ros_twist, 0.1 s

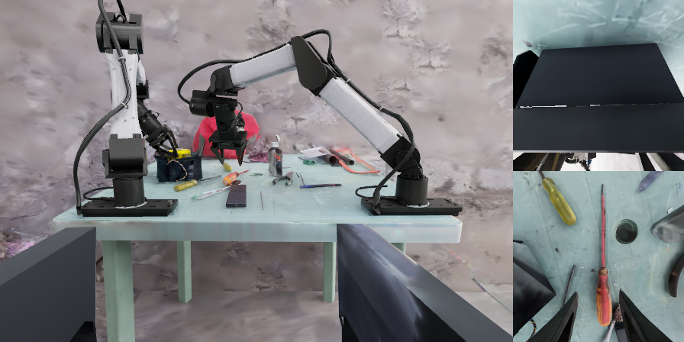R 279 106 63, 37 -8 -93, -27 -96 -3, 52. L 324 288 84, 11 -62 -78, 98 18 -1, 81. Camera -657 30 236, 98 0 -21, 0 -100 0

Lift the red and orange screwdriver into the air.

right_twist: {linear: {x: 0.011, y: -0.009, z: -0.068}, angular: {x: -0.03, y: 0.03, z: 0.02}}
right_gripper: {position: 0.050}
left_twist: {linear: {x: 0.028, y: 0.006, z: 0.076}, angular: {x: 0.05, y: -0.15, z: 0.05}}
left_gripper: {position: 0.082}
